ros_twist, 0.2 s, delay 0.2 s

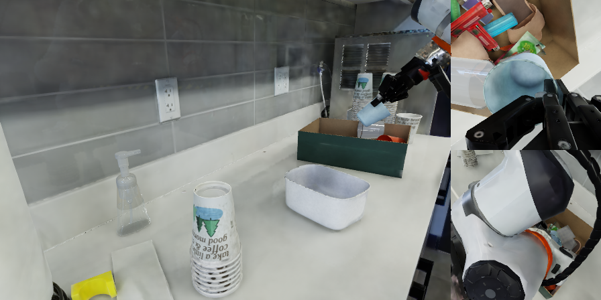R 495 -414 207, 60 35 -72, 11 85 51, 4. Camera 84 534 373, 75 -58 -32, -62 -79 -4

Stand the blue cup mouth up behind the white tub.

twist: {linear: {x: 0.000, y: 0.000, z: 0.002}, angular: {x: -0.01, y: -0.01, z: -0.01}}
gripper: {position: 0.000}
